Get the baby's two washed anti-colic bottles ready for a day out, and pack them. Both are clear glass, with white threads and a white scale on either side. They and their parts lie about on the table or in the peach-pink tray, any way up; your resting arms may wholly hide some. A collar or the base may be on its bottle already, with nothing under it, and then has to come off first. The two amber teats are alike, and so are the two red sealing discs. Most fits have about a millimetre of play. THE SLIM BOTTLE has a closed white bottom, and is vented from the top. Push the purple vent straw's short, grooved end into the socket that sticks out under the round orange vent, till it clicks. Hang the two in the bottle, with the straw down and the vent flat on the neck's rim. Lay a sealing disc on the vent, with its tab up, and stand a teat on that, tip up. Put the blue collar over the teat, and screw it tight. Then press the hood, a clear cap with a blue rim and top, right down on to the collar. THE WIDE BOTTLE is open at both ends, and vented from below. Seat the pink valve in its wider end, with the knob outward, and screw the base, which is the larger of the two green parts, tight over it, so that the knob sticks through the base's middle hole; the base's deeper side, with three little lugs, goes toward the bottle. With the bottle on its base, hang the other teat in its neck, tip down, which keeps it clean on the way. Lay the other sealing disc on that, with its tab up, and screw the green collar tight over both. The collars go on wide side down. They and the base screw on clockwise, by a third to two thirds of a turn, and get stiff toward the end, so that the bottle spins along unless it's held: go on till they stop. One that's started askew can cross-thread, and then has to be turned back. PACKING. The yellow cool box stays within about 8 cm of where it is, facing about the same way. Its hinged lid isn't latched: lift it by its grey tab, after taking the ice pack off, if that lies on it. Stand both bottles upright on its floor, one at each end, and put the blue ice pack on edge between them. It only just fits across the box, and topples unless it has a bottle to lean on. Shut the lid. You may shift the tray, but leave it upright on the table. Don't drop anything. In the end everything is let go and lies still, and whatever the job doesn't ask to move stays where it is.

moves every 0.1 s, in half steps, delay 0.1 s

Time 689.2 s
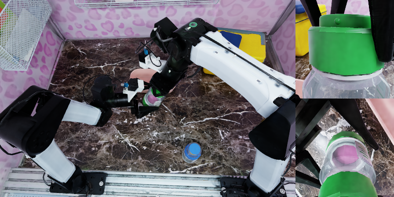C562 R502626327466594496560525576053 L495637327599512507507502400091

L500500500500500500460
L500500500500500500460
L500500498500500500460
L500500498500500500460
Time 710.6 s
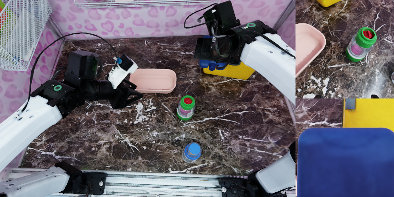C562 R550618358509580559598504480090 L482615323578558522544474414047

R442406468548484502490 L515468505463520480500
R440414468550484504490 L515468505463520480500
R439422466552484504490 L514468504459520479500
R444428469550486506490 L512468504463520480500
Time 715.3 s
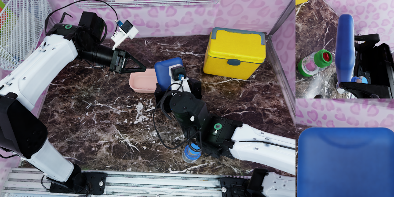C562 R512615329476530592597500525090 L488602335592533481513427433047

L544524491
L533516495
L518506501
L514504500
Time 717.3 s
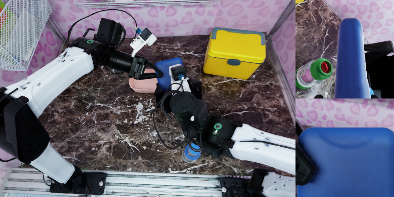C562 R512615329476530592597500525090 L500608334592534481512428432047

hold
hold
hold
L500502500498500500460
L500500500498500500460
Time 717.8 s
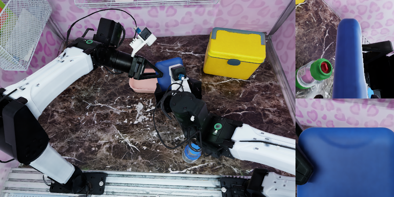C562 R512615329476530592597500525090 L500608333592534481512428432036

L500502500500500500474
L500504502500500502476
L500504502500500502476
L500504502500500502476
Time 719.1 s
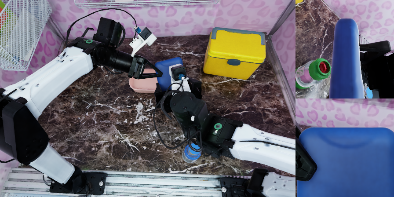C562 R512615329476530592597500525090 L500607333592534480512428432025

hold
hold
hold
hold
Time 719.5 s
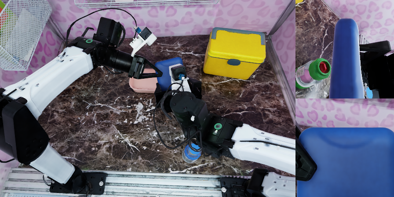C562 R512615329476530592597501525090 L500607333592534480512428432025

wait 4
R500500500500500498514
R500500500502500498505
hold
R500506498 L501492496
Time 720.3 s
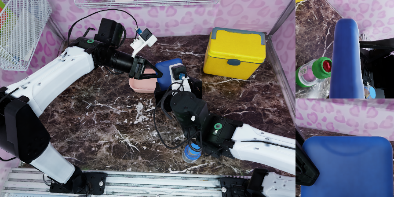C562 R512613329476528593597501524092 L500610334591537481515428432025

R501516496495500495500 L502474490502502490490
R501518496495498495500 L502472490502502490490
R503518496495500495500 L502470490502502490490
R503518496495498493500 L503466492504502490490
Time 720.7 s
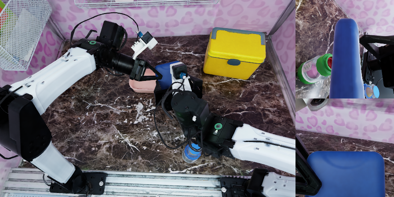C562 R512612329477527593597502524092 L500612334591538481516428433025

R501518496495498495500 L503466492504502490490
R500514498 L501472494503502492490
R498512498 L501484496
R498510498 L500496498
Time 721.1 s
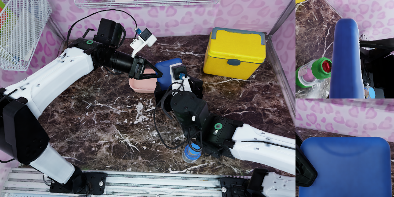C562 R512614329477529593597500524093 L500608333592535481513428431025

R498508498
R500506500
R500506500
R500506500
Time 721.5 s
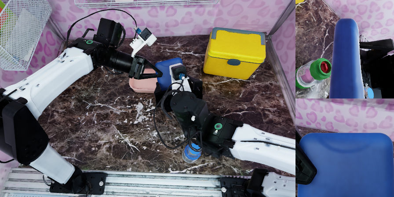C562 R512614329477529593597500524093 L500608333592534481513428432025

R498504500
hold
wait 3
R506496473
R511486445
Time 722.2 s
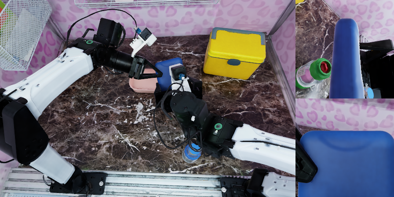C562 R512615329476530592597500525093 L500608333592534481513428432025

R524478427501502496500
R534470427503504494500
R546486453502508486500 L481502519500494500490
R554504476502512476500 L465502531500488500490
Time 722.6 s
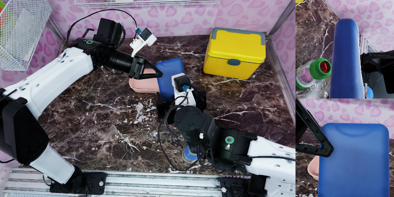C562 R513611318472529592596500529093 L500608333592534481513428432025

R552514492501512472500 L455502537500486500490
R539510498500508478500 L461502530500488500490
R536506506502506478500 L468500521500490500490
R535504510504506478500 L475500514500494500490
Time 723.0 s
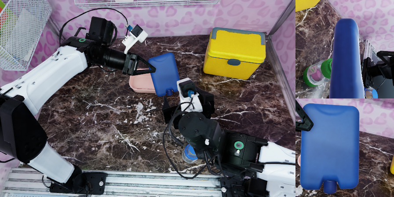C562 R518612316477532592596492526093 L494608338593534487518428433025

R536506514504506478500 L475500514500494500490
R531504511503504480500 L475498516500492500490
R525500510503502482500 L478498513500494500490
R521500509503500484500 L480498511500494500490
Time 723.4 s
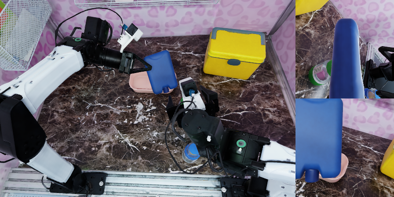C562 R522614318482533592596484524093 L491608341593534491520428434025

R519500509503500484500 L480498509
R519500507503500484500 L480498511500494500490
R513498506502500488500 L483498507
R510496504501500492500 L489498504
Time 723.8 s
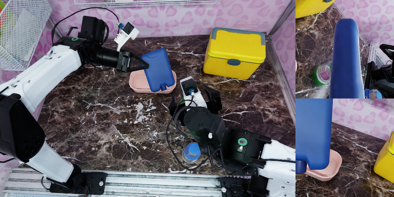C562 R525615319485534593595478524093 L489608342594534493522428434025

R508494501 L492498501
R506494501 L494498499
R506494501 L494498499
R506494501 L494498499
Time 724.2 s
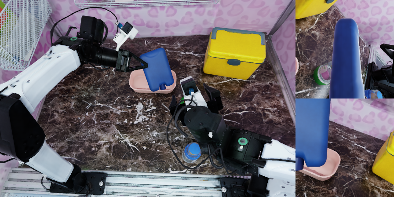C562 R525615319485535593594477524093 L488608343594534494522428434025

R504494501 L496498499
R504494501
R502496500
hold
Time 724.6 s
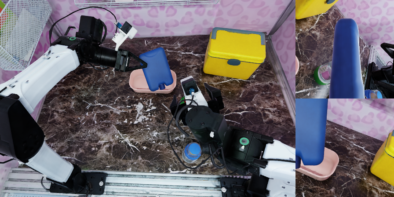C562 R526614319486534593594475524093 L488608343594535494523428435025

hold
hold
R522508516501500484478 L477500519500492498490
R544518531501500468478 L452500537500484498490
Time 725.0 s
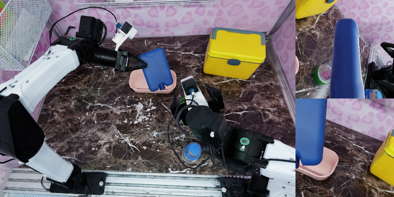C562 R526614319486535593594474524088 L487608343594535494523428435025

R560528542501500456488 L442500545500482498490
R558534542502498450500 L446498546502482498490
R554530541502494448500 L469498531502488498490
R552526545502494448500 L482498523502494498490
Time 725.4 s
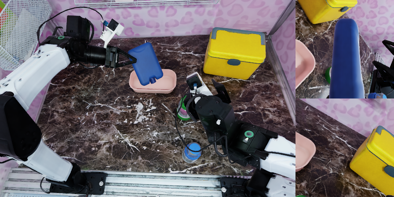C562 R537619326498537593587455521072 L478608349594534504529427438025

R551526547502494448500 L493498515
R547528548503492446500 L498498512
R547530548503492446500 L502498511
R549526550503492446500 L505498509
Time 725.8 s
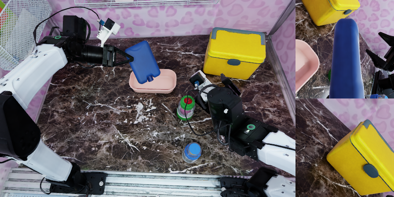C562 R548624333509538592571433521072 L476608350594534506531428438025

R549522550504492448500 L505498509
R549520550506492448500 L503498509
R549518550507490446500 L503498509
R548516552507490446500 L503498509
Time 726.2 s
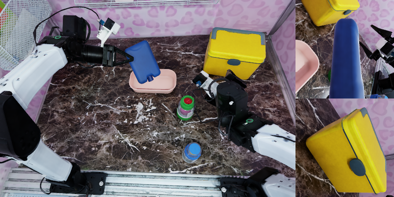C562 R559630340519537591550417523072 L476608350594534506530428438025

R526502539508490463500 L503502507
R523498536509490467500 L501506504
R521496534511492469500 L502508502
R529506533509494469500 L502506500
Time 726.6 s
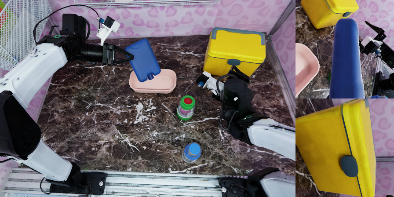C562 R566632346525532591531408524072 L476607351594533506530428437025

R519504521508496477500
R513498518509494481500
R509494518509494483500
R513500518507496485500
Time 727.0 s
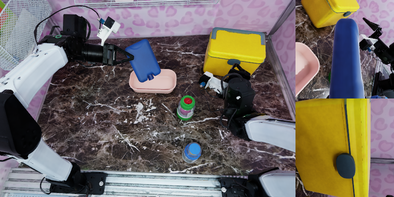C562 R570634350528528592518404523072 L476608351594533506530428438025

R512504514504496486500
R508502513504496488500
R504500511505496493500
R504502511505498493500
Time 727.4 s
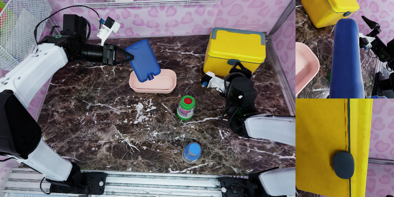C562 R573635351529526592511403523072 L476608351594533506530428438025

R506502511506498491500
R506504511506498491500
R503500509505498495500
R499498506
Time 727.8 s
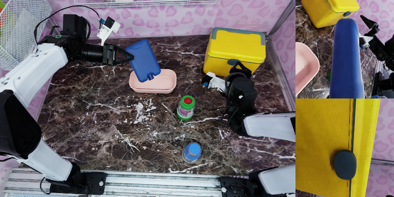C562 R575636353531524592506403523072 L476608351594533506530428438025

R497496504
R497498504
R497498504
R497500504
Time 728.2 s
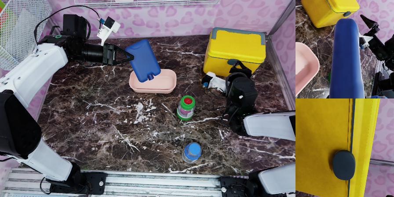C562 R575635353530523592505403522072 L476608351594533506530428438025

hold
hold
hold
hold
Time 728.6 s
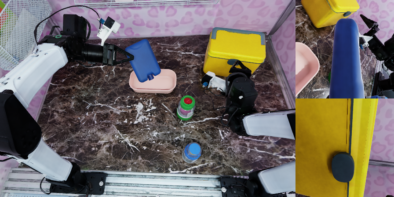C562 R574635353530522593506402521072 L476608351594533506530428438025

hold
hold
R500504498
R507504519
R512506538
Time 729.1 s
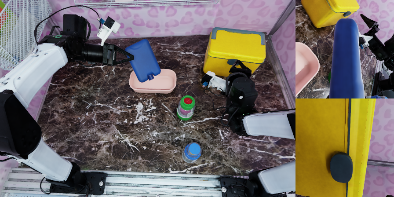C562 R574635354530522593506402521072 L476608351594533506530428438025

R512502540
R505490543
R502484541
R503486541
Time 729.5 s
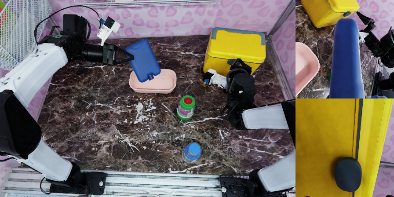C562 R577638358531523592506403523072 L476608351594533506530428438025

R502488535
R501490529
R500490526
R502492527
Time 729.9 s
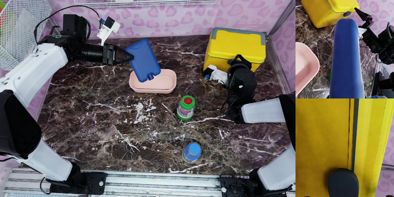C562 R578637363530523593506403522072 L476608351594533506530428438025

R502492527
R502494525
R500494524
R499492518
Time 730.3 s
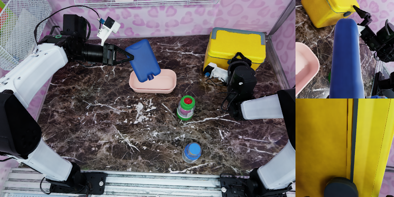C562 R579638366530523593506403522072 L476608351594533506530428438025

R500492514
R498492510
R498492510
R498492510
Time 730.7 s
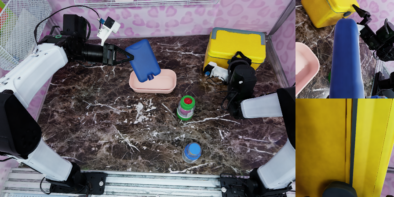C562 R579638366530522593506403522072 L476608351594533506530428438025

R498492510
R499494508
hold
R500504500
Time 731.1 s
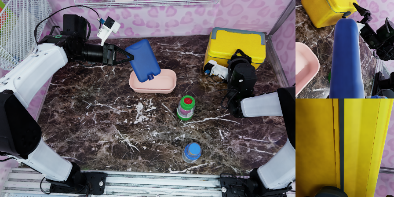C562 R579636368530521593506402520072 L476608351594533506530428438025

hold
R500494500
R500484500
R500472500
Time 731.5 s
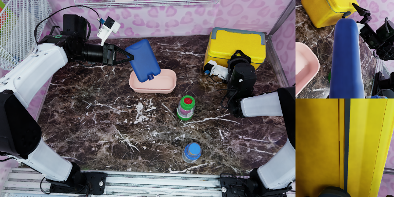C562 R579637368530523593506403522072 L476608351594533506530428438025

R500460498
R500446498
R500438498506500501500
R500438498
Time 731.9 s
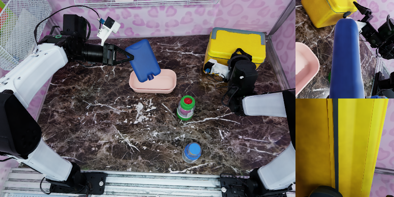C562 R579635368530525592506403524072 L476608351594533506530428438025

R500430498508500501500
R500420500510500502500
R500414502514500502500
R500416502516500501500
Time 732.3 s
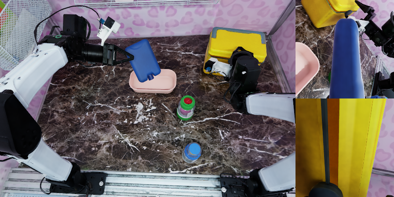C562 R578632367529529591505404529072 L476608351594533506530428438025

R500422502518502501500
R501428504518502501500
R501434504518502503500
R499434504520500503500
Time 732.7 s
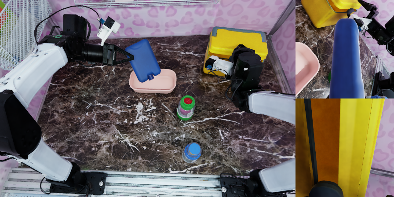C562 R578630367529530591505405530072 L476608351594533506530428438025

R499434504520500501500
R499434504522500502500
R501434504522502502500
R501440504520502503500
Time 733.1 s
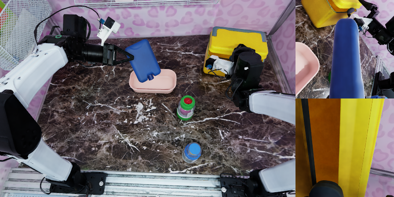C562 R578628367529530591505405529072 L476608351594533506530428438025

R499452504516502503500
R499466506512502502500
R499480504508500501500
R500490502
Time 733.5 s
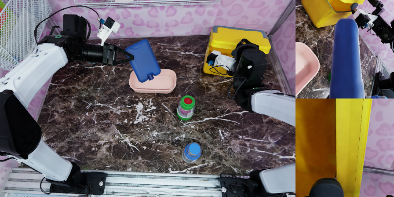C562 R578622367529524593505403524072 L476608351594534506530428438025

hold
hold
hold
hold
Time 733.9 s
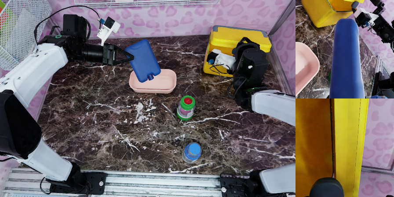C562 R578621368529522593506403522072 L476608351594534506530428438025

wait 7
R500504500
R500504500
R500504500
R500514500
R500526500
R503530507
R504536513
R505540517
R509538522492500499500
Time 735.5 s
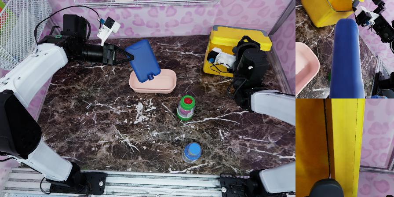C562 R579620369529519594506402518072 L476608351594534506530428438025

R507522519492500499500
R506514515490500498500
R505492517486500500500
R507476521482500501500
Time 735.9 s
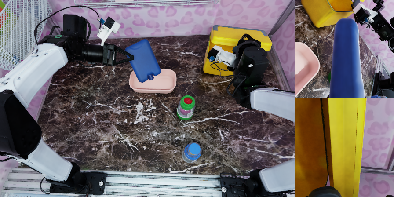C562 R579620371529519594506402518072 L476608351594534506530428438025

R509458530479500503500
R509448532477500504500
R510452536473500506500
R512466538469498505500
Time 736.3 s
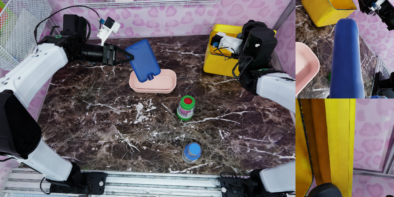C562 R581608377530522593508402521072 L476608351594534506530428438025

R513482545467498505500
R516498551465498506500
R512516551465498504500
R513520545467498505500
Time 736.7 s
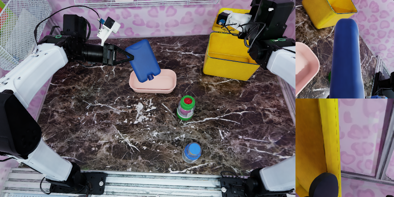C562 R583596386529530591510404528072 L476608351594534506530428438025

R506532525473498504500
R504538511479500503500
R502542502484500501500
R502540502486500500500
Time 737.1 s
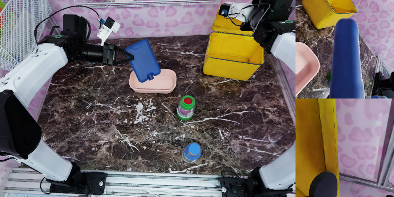C562 R585594390528536589511407534072 L476608351594534506530428438025

R502542502486500500500
R502540502486500500500
R502540502486500500500
R502540502486500500500
R502538500488500500500
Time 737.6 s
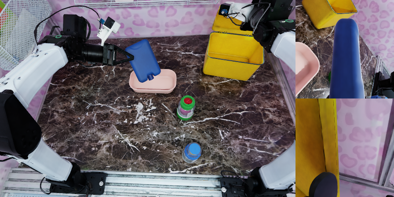C562 R585595390528537589511407535072 L476608351594534506530428438025

R500532498490500500500
R498520498494500501500
R498512498
R498508498
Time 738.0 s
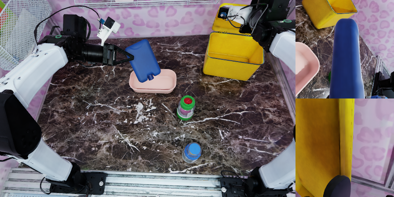C562 R585598390528540587511408539072 L476608351594534506530428438025

R498506498
R498506500
R498506500
R498506498
R500506498
R498506500
hold
